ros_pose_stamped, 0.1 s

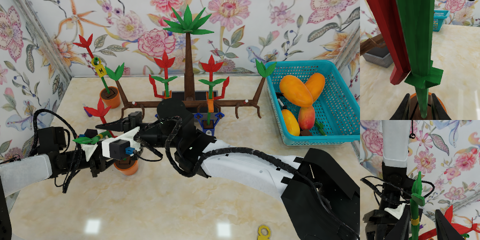R 278 215 271, 0 100 1, 66 -1 75, 30. L 320 224 113, 39 -89 -25, -92 -39 -3, 29. Camera -2 -1 710, 59 7 -80, 4 -100 -5
right_pose: {position: {x: 0.2780, y: 0.2150, z: 0.2708}, orientation: {x: -0.248, y: -0.657, z: -0.667, w: 0.249}}
right_gripper: {position: 0.0300}
left_pose: {position: {x: 0.3204, y: 0.2245, z: 0.1125}, orientation: {x: 0.656, y: -0.443, z: 0.515, w: 0.328}}
left_gripper: {position: 0.0292}

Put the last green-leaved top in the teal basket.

right_pose: {position: {x: 0.2781, y: 0.2191, z: 0.2280}, orientation: {x: -0.291, y: -0.663, z: -0.627, w: 0.287}}
right_gripper: {position: 0.0304}
left_pose: {position: {x: 0.3155, y: 0.2228, z: 0.1084}, orientation: {x: 0.658, y: -0.437, z: 0.509, w: 0.342}}
left_gripper: {position: 0.0297}
